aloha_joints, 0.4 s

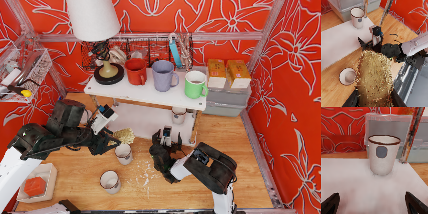R joints 51 109 38 54 64 14, 357 -97 109, 97 -23 -12, -23 -97 3, 92. L joints -33 66 87 -68 22 6, 200 104 327, 32 -67 -67, -78 -59 21, 41. Camera -126 -55 882, 64 0 -76, -1 -100 -1
[-0.577, 1.146, 1.511, -1.181, 0.387, 0.112, 0.43, 0.899, 1.903, 0.669, 0.941, 1.119, 0.241, 0.98]

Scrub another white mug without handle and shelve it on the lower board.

[-0.577, 1.146, 1.511, -1.181, 0.387, 0.112, 0.33, 1.016, 1.800, 0.533, 0.999, 0.984, 0.234, 0.98]
